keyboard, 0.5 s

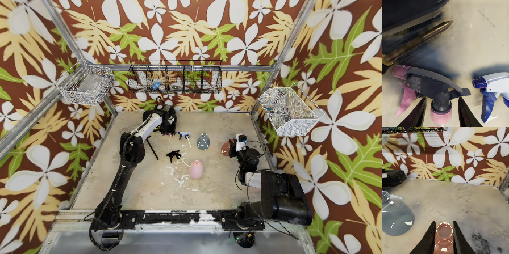R 248 661 423, -19 19 96, 98 1 19, 24. L -137 775 558, 17 98 14, 98 -15 -16, 45. Camera 797, 0 78 62, 100 -1 0

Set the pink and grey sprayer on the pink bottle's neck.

R> r11 s3 z20 L> r2 x45
